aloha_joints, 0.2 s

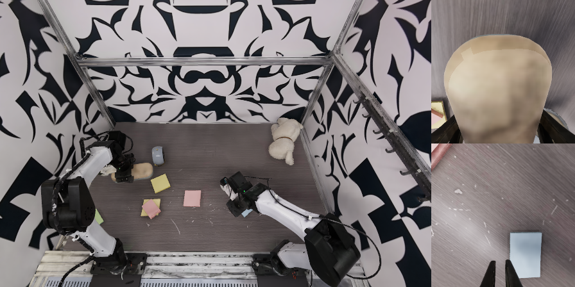R joints 35 75 42 -39 -1 -2, 213 -142 65, 25 20 -95, 63 -77 0, 14. L joints 3 98 74 -55 -1 -97, 350 332 98, 17 3 -98, 97 19 18, 77. Camera -118 -66 901, 62 1 -78, 1 -100 0
[0.056, 1.716, 1.291, -0.964, -0.016, -1.685, 0.85, 0.614, 1.311, 0.737, -0.680, -0.023, -0.040, 0.15]

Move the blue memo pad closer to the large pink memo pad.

[-0.071, 1.709, 1.291, -0.972, -0.028, -1.748, 0.40, 0.505, 1.292, 0.708, -0.672, -0.058, -0.145, 0.63]
